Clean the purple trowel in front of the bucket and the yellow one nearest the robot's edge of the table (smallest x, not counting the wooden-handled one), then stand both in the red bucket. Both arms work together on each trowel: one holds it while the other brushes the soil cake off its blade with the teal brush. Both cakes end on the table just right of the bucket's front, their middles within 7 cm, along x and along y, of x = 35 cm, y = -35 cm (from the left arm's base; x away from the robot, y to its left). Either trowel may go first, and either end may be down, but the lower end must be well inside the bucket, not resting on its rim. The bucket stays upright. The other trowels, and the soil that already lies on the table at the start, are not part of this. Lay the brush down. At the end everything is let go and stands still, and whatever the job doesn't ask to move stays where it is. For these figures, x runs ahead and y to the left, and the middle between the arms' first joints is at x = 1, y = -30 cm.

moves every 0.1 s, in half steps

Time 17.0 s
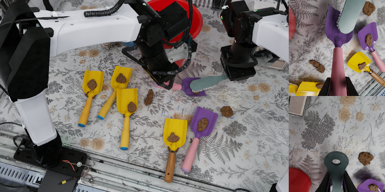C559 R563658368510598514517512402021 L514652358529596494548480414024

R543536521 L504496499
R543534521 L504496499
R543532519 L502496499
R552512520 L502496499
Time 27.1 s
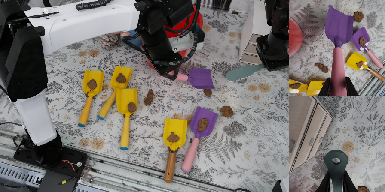C559 R591654375523595520518516403021 L517640361534594498535486408024

L487416549532542503490
L476428555533542507490
L471432558534540509490
L466438570536538510490
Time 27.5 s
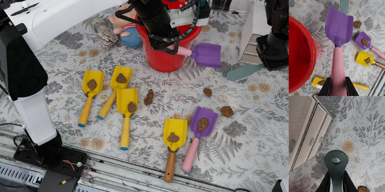C559 R591654375523595520518516403021 L517624367538592507518500402024

L464444579537538514490
L458450591540534517490
L456452600543530519490
L455466598541524519490
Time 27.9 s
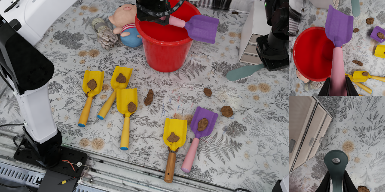C559 R591654375523595520518516403021 L511609381540589523501525403024

L459478595537520521490
L463490588533518522490
L466498593531518522490
L468502597534518524490
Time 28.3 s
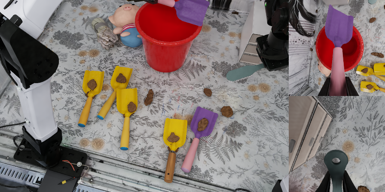C559 R591654375523595520518516403021 L505603393537586535490541409024

L472506591529516523490
L478510590532520524490
L484510590534524525490
L492530575527526528490
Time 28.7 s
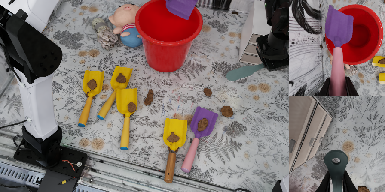C559 R591654375524595520518516403021 L500603403532585543476551417024

L503548560519526530490
L512574540503522532490
L517598529492516536490
L514590521489510528490
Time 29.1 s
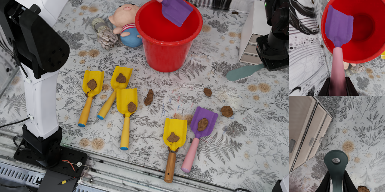C559 R591654375524595520518516403021 L501611407525588541460548422024

L514592513486508529490
L509590508484506530490
L506576507487504527490
L504588515487500527490
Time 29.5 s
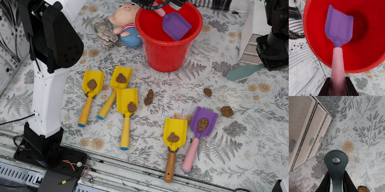C559 R591654375524595520518516403021 L504620407517592535453539421024

L504594522489498526490
L504574522492498521490
L503576524493496519490
L502572522493496519490
